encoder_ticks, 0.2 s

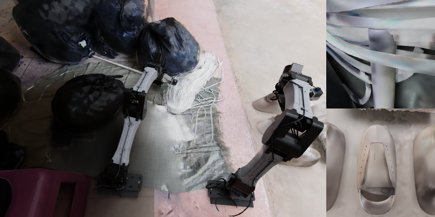R joints -24 109 98 -62 34 58, 346 -508 180, 0 -61 -79, -100 -3 2, 94. L joints -12 159 148 -50 4 98, 621 106 13, 46 -17 -87, -81 32 -49, 16. Camera -110 49 844, 53 3 -85, 8 -100 1
1774,3287,3166,1345,2430,2710,94,1913,3854,3736,1477,2099,3168,16

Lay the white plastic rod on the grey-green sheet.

1774,3287,3166,1345,2430,2710,95,1910,3855,3767,1430,2102,3167,0
